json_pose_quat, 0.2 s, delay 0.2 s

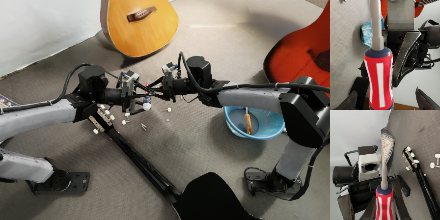R 287 60 218, 3 98 -20, -3 -20 -98, 23. L 238 62 224, 0 -98 -19, 2 -19 98, 84. Camera -87 -4 734, 49 2 -87, 1 -100 -2
{"right": {"position": [0.287, 0.060, 0.218], "rotation": [0.633, -0.774, 0.019, -0.002], "gripper": 0.023}, "left": {"position": [0.238, 0.062, 0.224], "rotation": [0.638, 0.770, 0.007, -0.008], "gripper": 0.084}}

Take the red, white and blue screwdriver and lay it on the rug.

{"right": {"position": [0.287, 0.060, 0.219], "rotation": [0.634, -0.773, 0.019, -0.003], "gripper": 0.000}, "left": {"gripper": 0.045}}
